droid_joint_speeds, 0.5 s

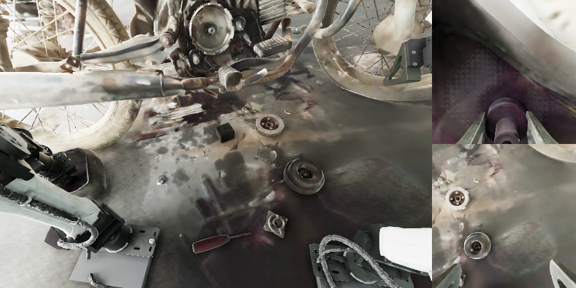R joints -13 77 99 -84 -7 -11, 275 -334 322, 48 1 -88, 0 -100 -1, 94. L joints 60 86 39 -22 2 5, 155 546 29, 21 29 -93, 81 -58 0, 44. Camera -76 0 550, 60 11 -79, 11 -99 -5

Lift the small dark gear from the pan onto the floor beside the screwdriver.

[0.00, 0.00, 0.00, 0.00, 0.00, 0.00, 0.00, 0.01, -0.07, 0.02, -0.14, 0.01, 0.02, 1.00]
